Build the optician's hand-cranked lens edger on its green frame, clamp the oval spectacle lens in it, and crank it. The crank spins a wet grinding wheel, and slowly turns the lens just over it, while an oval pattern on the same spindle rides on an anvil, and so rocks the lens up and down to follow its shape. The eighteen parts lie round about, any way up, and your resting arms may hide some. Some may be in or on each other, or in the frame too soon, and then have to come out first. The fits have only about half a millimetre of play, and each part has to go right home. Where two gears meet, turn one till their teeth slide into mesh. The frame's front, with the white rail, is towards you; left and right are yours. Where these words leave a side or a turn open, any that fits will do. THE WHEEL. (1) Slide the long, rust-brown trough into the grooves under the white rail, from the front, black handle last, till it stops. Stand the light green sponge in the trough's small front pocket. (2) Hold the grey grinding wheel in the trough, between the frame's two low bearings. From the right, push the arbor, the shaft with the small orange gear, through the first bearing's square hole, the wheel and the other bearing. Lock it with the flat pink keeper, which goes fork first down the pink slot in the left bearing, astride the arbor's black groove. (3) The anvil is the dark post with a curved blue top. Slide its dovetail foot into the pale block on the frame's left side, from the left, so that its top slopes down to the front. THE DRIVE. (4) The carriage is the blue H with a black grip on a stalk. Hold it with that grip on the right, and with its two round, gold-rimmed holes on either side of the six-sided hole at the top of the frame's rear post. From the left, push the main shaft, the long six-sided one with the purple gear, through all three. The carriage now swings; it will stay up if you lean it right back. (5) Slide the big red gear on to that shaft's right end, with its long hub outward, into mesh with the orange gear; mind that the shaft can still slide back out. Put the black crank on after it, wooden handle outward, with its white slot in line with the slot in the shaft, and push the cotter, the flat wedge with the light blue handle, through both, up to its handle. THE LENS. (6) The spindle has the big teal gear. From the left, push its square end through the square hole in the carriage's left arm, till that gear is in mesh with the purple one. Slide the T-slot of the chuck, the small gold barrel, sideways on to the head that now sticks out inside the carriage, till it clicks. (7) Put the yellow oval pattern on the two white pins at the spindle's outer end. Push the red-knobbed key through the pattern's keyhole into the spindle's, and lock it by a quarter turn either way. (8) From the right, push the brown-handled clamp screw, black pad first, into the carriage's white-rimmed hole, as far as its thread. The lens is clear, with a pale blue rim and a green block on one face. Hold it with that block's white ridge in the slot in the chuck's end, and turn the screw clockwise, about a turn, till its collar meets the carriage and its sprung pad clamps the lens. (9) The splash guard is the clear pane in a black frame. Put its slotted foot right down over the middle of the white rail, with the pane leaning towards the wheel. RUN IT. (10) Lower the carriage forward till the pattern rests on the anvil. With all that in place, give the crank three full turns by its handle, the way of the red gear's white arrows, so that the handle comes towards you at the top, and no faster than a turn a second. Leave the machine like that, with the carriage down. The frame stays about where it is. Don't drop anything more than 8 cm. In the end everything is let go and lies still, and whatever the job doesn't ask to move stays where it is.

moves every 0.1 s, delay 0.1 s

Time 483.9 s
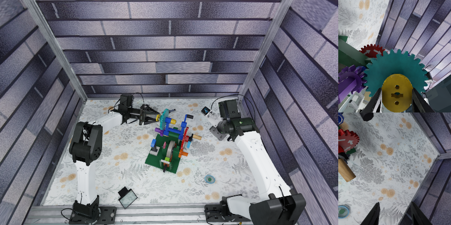C551 R560666364504582557571458556046 L491678390598511486515410541042

L496501499
L496501499
L496502499
L497502499
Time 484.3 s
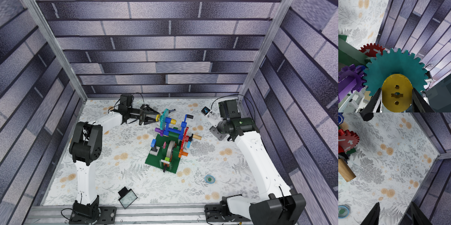C551 R560666364504582557571458556046 L491678389598510485515410541042

L499502499
L499502500
hold
hold
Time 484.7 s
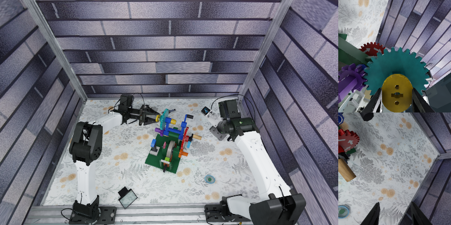C551 R560666364504582557571458556046 L491678389598509485515410542042

hold
L500501500
L501500500
L502500500
L503499500501500501490
L504499500
L505499500
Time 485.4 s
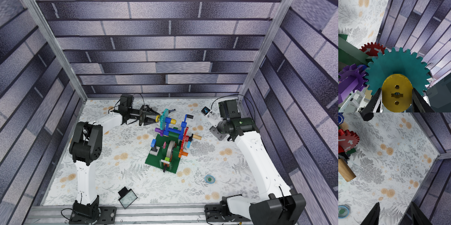C551 R560666364504582557571458556047 L491679389598510485515410540042

L504499500
L504499500
L504499500
L504499500
L504499500
L504499500
L504499500
L503500500
L503499501
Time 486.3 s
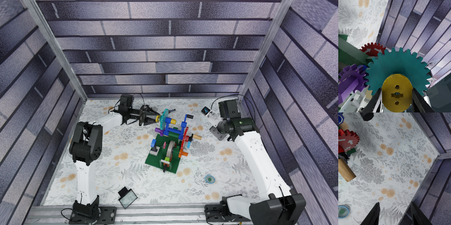C551 R560666364504582557571458556047 L491679389598510485515410541042

L503499500
L502499500
L502499500
L502499500
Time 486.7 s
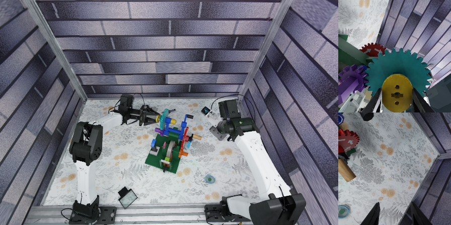C551 R560666364504582557571458556047 L491679389598510485515410541042

L500500500
hold
hold
hold
L500499500
L500498500
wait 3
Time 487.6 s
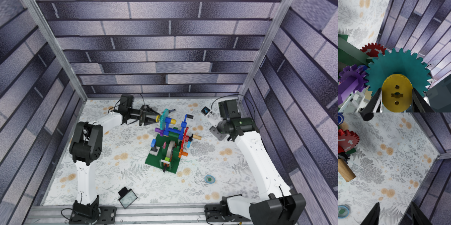C551 R560666364504582557571458556047 L491679389598510485516410541042

hold
hold
hold
hold
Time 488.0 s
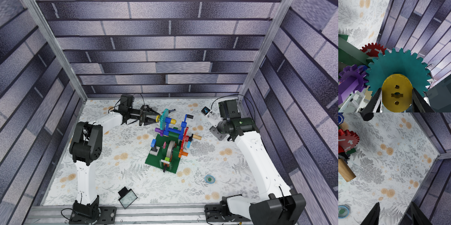C551 R560666364504582557571458556047 L491679389598510485516410541042

L499497500
L500496500
L500496500
L501496500
L501496499
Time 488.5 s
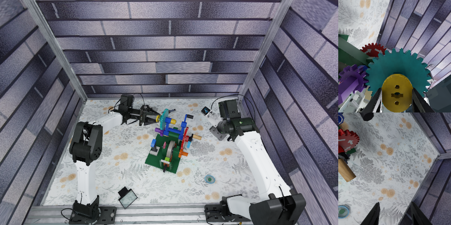C551 R560666364504582557571458556047 L491679389598511485516410542042

L502496499
L502496499
L501496499
L501497499
L501496498
L501497498
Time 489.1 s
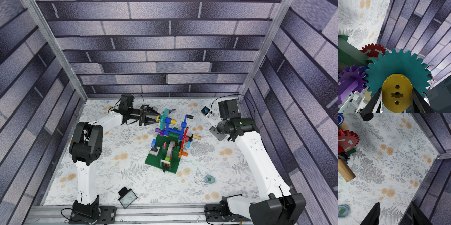C551 R560666364504582557571458556047 L491679389598511486516410541042

L500497499
L499497499
L496498500
L496498501
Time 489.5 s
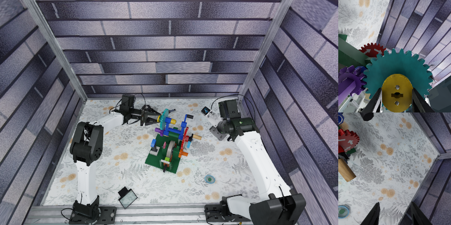C551 R560666364504582557571458556047 L493679388598511485516410541042

L496498501
L496498501
L497498500
L498498499
L499498499
L499498500
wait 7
L500498500
L502498500
L503498499
L504498499
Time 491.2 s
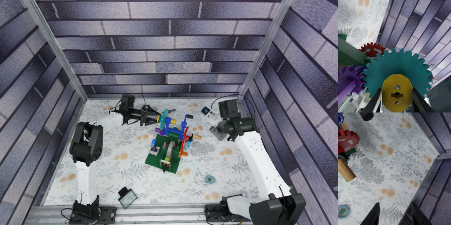C551 R560666364504582557571458556047 L492678388598511485516410541042

L505498498
L506499497
L505499498
L504499498
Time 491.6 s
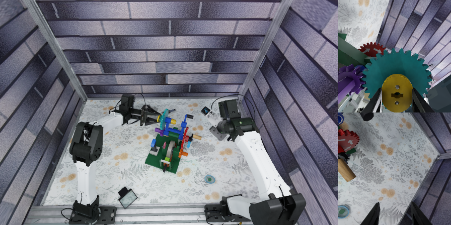C551 R560666364504582557571458556047 L492678388598510485516411542042

L503499499
L503499499
L503500499
L503500499
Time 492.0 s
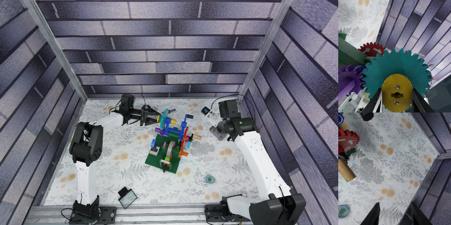C551 R560666364504582557571458556047 L492678388598510485516411542042

L503500499
L503500499
L503499499
L503500499
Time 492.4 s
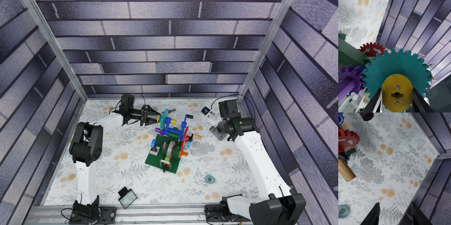C551 R560666364504582557571458556047 L492678388598510485516410541042

L503500499
hold
hold
hold
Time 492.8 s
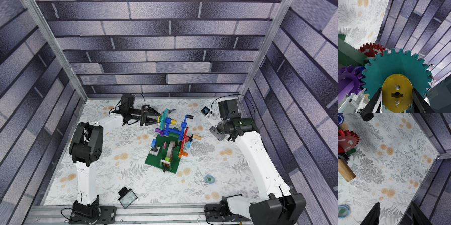C551 R560666364504582557571458556047 L493678388598511486516410541042

L502500500
L503500500
L504500500500499500490
L504500499
L505499498
L505499497500500501490
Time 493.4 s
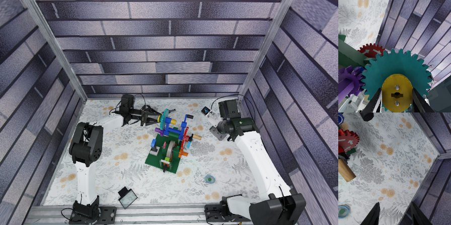C551 R560666364504582557571458556047 L493678388599511487515410542042

L505499498
L505500498
L505500497
L505500497
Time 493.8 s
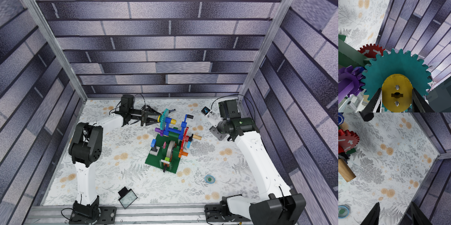C551 R560666364504582557571458556047 L493678388599511488516411542042

L505500498
L505500498
L504499498
L500500500500500500490
hold
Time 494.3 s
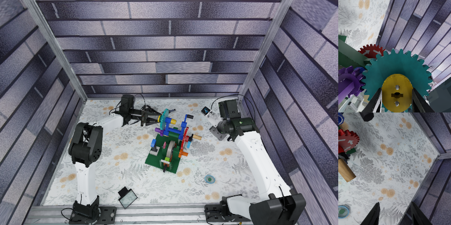C551 R560666364504582557571458556047 L493678388599512488516410542042

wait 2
L500500500500500500522
L500500500500500500522
L500500500500500500520
L495500504
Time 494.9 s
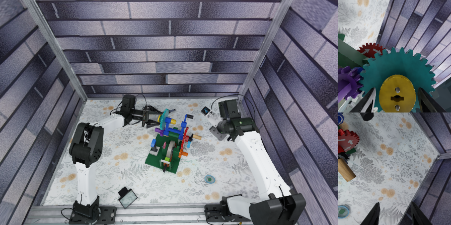C551 R560666364504582557571458556047 L497678386598512485517410541063

L490501508
L490501507
L492501506
L495501504
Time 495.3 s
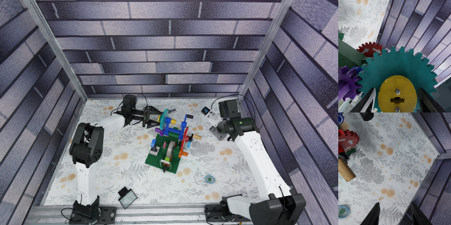C551 R560666364504582557571458556047 L495678387598512486516410541063

L498501501
hold
L492502498499501500500
L483503497
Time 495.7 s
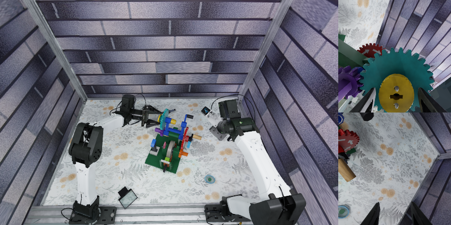C551 R560666364504582557571458556047 L494678387598512487516410541063

L479502498
L478499498
L482497497499502500500
L485496496
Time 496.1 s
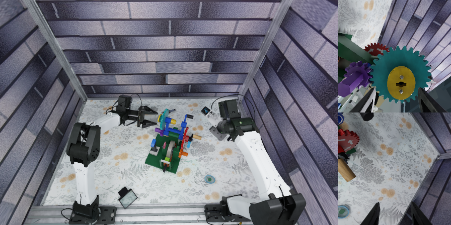C551 R560666364504582557571458556047 L487679388599512488516411542063

L486500494500502502480
L484507492499501504480
L476518490501498512489
L468527490504496519500
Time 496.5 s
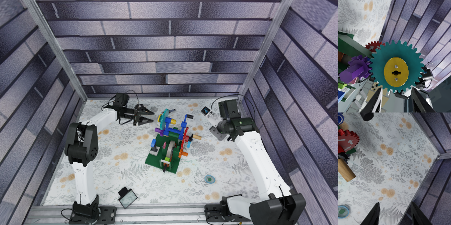C551 R560666364504582557571458556047 L482677387598515489519409538044

L453536490508492527500
L441539489512490533500
L433537484513489536500
L430536480512489538500
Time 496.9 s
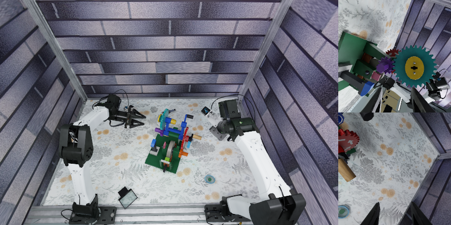C551 R560666364504582557571458556047 L466685386591541503538413532044

L430538481512489538500
L429540483511489538500
L428540485511488538500
L426537488512488538500
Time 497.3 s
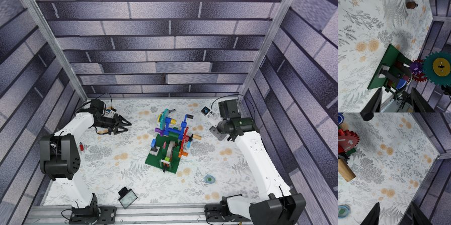C551 R560666364504582557571458556047 L444693380571567521562426528044

L425534489514488538500
L424532490514488538500
L424530491515487538500
L423527492515487539500
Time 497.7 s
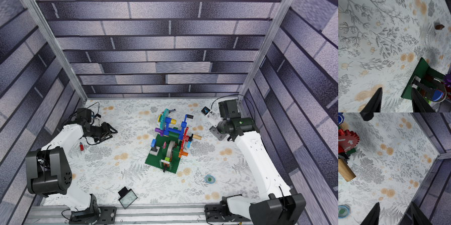C551 R560666364504582557571458556047 L422701374541582539580447529044

L423525493515487539500
L422521494515487539500
L425519494515488537500
L429517493514488535500
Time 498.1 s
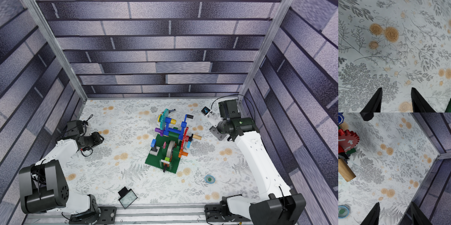C551 R560666364504582557571458556047 L401709369506584554589472535044

L437514493513489532500
L444511494511490529500
L453508495509492524500
L459507495508493521500
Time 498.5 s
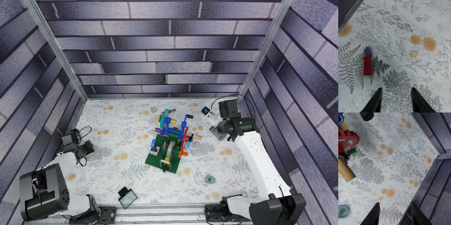C551 R560666364504582557571458556047 L385715364480577561590490542044

L470511493504494515500
L479517490499495510500
L487515493498497506500
L491512495498498504500
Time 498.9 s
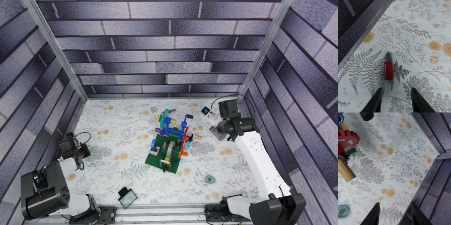C551 R560666364504582557571458556047 L378717362470572563589498545044

L494509496498498503500
L495509496497498502500
L496511495496498502500
L496511495496498501500
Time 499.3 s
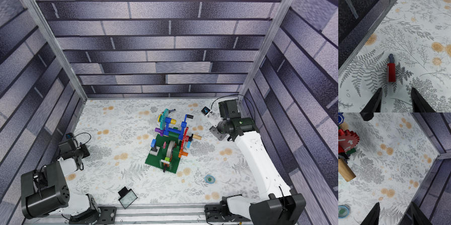C551 R560666364504582557571458556047 L377716362468571563589499546044

L497510495497499501500
L498506496
L499503498
hold
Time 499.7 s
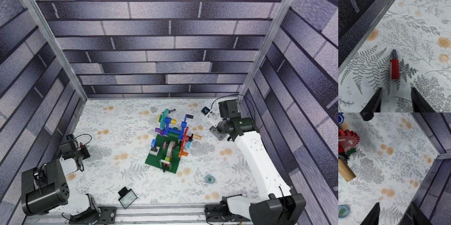C551 R560666364504582557571458556047 L377719361467572561589501546044

hold
hold
hold
L497502507501500500500
L494505513502501501500
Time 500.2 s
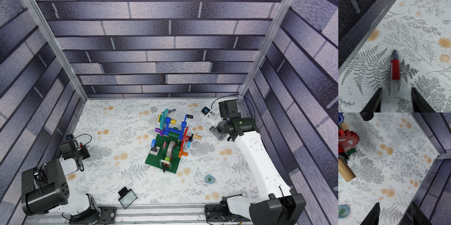C551 R560666364504582557571458556047 L376719361467572561588501547044

L492508516
L490504518503500501500
L490495518505500502500
L491493518506500502500
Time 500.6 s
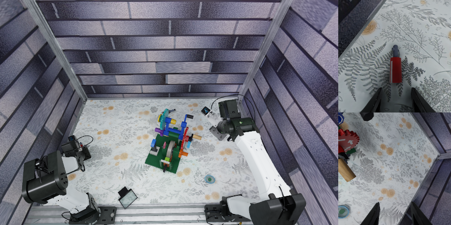C551 R560666364504582557571458556047 L375725363468574559589502547044

L493494516505500501500
L493497515503500501500
L494496514503500501500
L495497512503500500500
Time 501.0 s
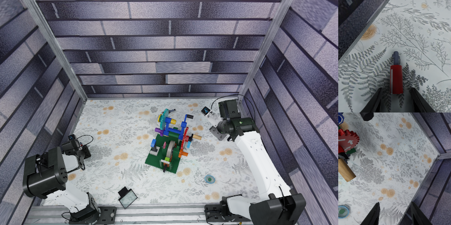C551 R560666364504582557571458556047 L374726365467572560588502547044

L496500510501500500500
L496502509
L497502507
L499502504
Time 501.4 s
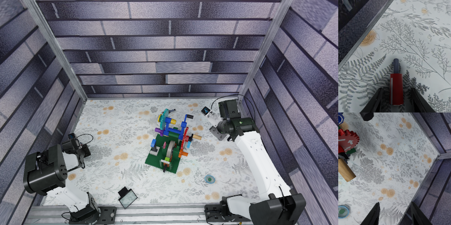C551 R560666364504582557571458556047 L373726368466571562588502547044

L500502502
L500502502
L501502501
L501502501
L501502501
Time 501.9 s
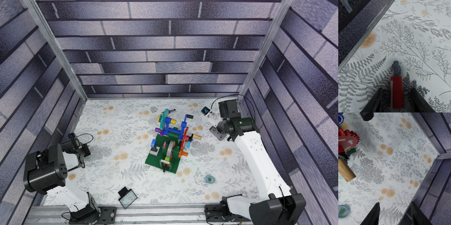C551 R560666364504582557571458556047 L372726368466571562588502547044

L501502500
L501502500
L502502499
L502502499
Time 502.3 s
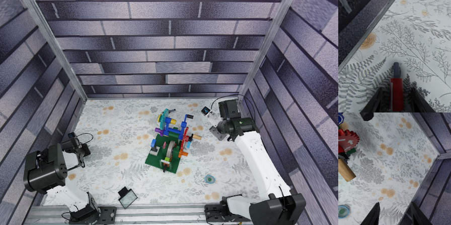C551 R560666364504582557571458556047 L372726369466571562588502547044

L502502499
L501502499
L501502499
L501502498
L501502498
L501502498
L501502499
L501502498
L501502498
L501502498499500499460
L501502499499500499460
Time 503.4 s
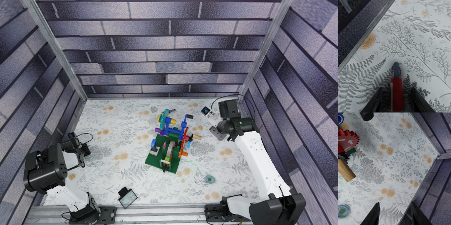C551 R560666364504582557571458556047 L372726368465571561588502547022

L502502499499501499478
L502502499499501499485
L502502499499501499485
L502502499499501499485
L502502499
L502502499
L504497496497501498490
L506493492495501497490
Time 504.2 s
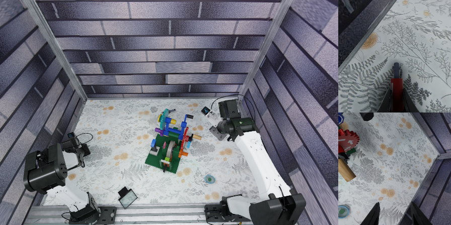C551 R560666364504582557571458556047 L372726368465571561588502548016

L505485493496501497490
L503477496
L498471503503500502490
L494465510507500504490
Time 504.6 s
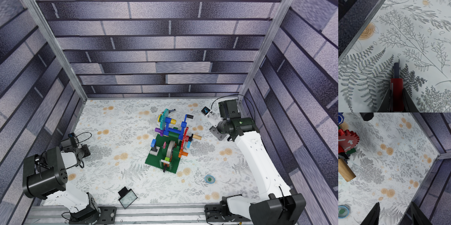C551 R560666364504582557571458556047 L375725364471578555589501546016

L491467514509500506490
L490469516510500506490
L490472516510500506490
L490473515510500506490
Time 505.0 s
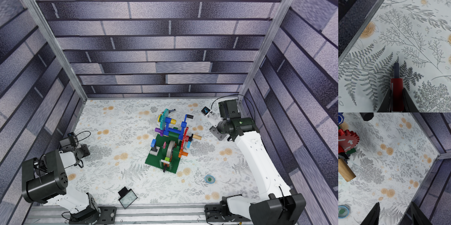C551 R560666364504582557571458556047 L375724364472579554589500546016

L489473516510499507490
L489472516510499507490
L489474515510499506490
L491479513508499505490
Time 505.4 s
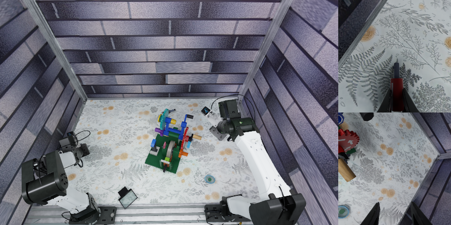C551 R560666364504582557571458556047 L374720366470576558589500546016

L494488508505500504490
L496496503
L498500500
L499502499
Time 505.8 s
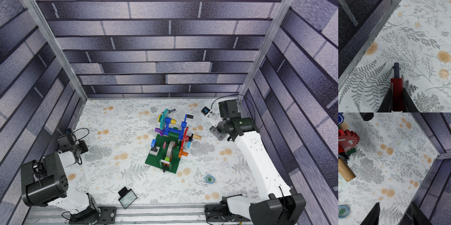C551 R560666364504582557571458556047 L373716369468572562589500546016

L499503498
L500503498
L500503498
L501503498
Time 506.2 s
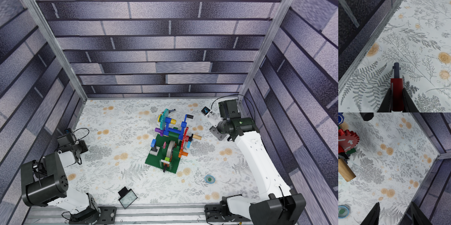C551 R560666364504582557571458556047 L373716369467571562589501546016

L501503498
L501503498
L501503498
L501503498
L501503498
L501503498
L501503498
L501503498
L501503498
L519498503500512501490
L537494508500525502490
L559486513502539504490
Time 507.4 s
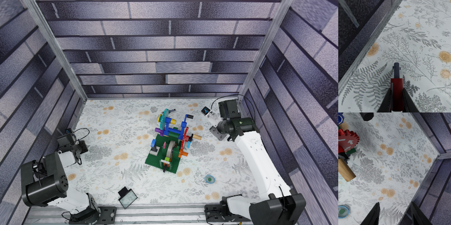C551 R560666364504582557571458556047 L374717368470572562591503541016

L574477517504549505490
L582473517506553505490
L584473515506554505490
L582473514505554505490
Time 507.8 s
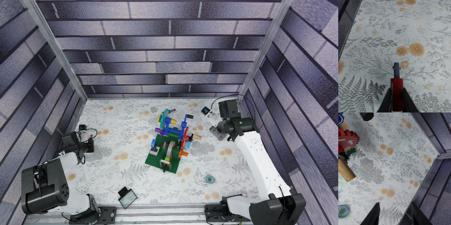C551 R560666364504582557571458556047 L396711373498569572600507496016

L581469515506554505490
L579465515508554505490
L580467512507554504490
L580473507505554504490
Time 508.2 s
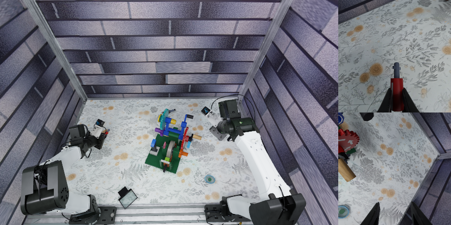C551 R560666364504582557571458556047 L418701380530565570584517449016

L579477504503554504490
L578478500502554503490
L576477497501554503490
L575476495500553503490
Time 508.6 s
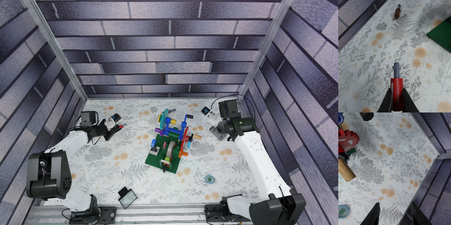C551 R560666364504582557571458556047 L440694385556566550547525415016

L573476492499553502490
L568477490498549502490
L562479487496546501490
L553481487495539501490
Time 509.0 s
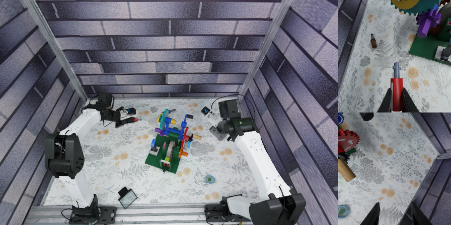C551 R560666364504582557571458556047 L461685391569568523500533405016

L548482489494533500490
L541486489495524499490
L537490489496518498490
L530495484494511497490
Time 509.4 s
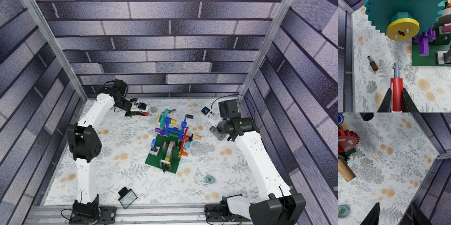C551 R560666364504582557571458556047 L474680396571570509474538411016

L526497484494507497490
L518499484493504497490
L513499487494502496490
L509499490494502496490
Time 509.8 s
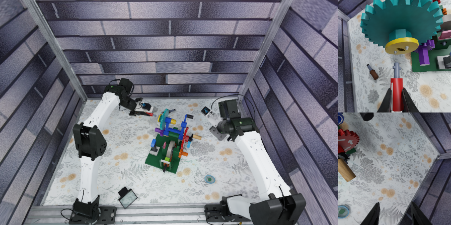C551 R560666364504582557571458556047 L478679394571570505469537413016

L508499490494501497490
L508498490494501496490
L508498490494501496490
L508498490494501497490
